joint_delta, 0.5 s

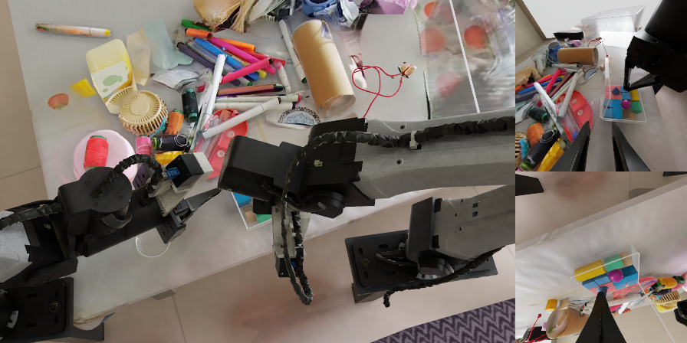R joints 70 72 36 -40 15 -105, 118 -111 51, 32 13 -94, 9 98 16, 0. L joints -70 85 13 47 -6 6, 136 -11 76, 40 -81 -42, -91 -38 -14, 30. Camera -107 -52 700, 37 -5 -93, -14 -99 0

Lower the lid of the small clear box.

R494515483534499494500 L489527519506493406499
